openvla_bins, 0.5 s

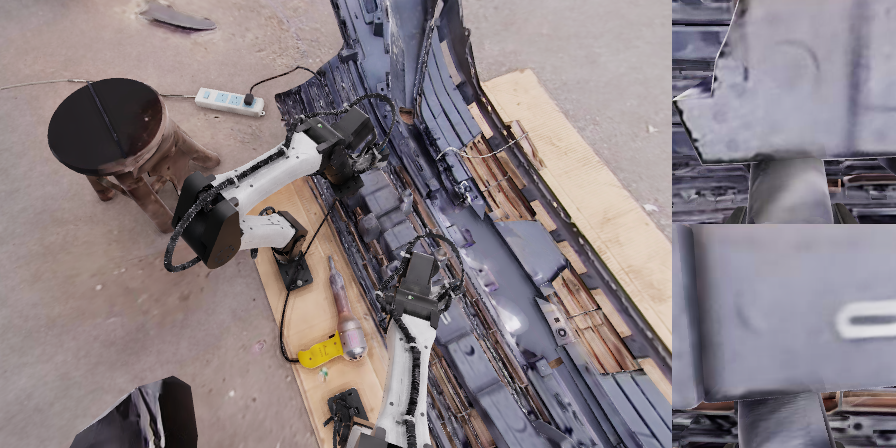R 169 189 787, 27 23 93, 41 85 -33, 42. L 31 -91 861, 25 24 94, 42 84 -33, 38. Camera 888, 0 -38 -92

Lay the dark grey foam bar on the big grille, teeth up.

128 127 126 128 128 128 173 127 128 126 128 128 128 174
